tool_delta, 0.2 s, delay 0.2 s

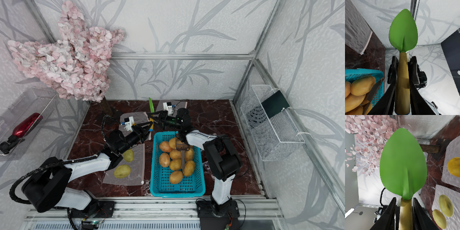R -111 640 505, -96 -2 26, 0 100 10, 32. L -108 648 459, 72 -4 69, 2 -100 -8, 24. Camera 894, 0 78 63, 100 -1 0

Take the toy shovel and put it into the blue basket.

R504503498498502500476 L500502500499500500489
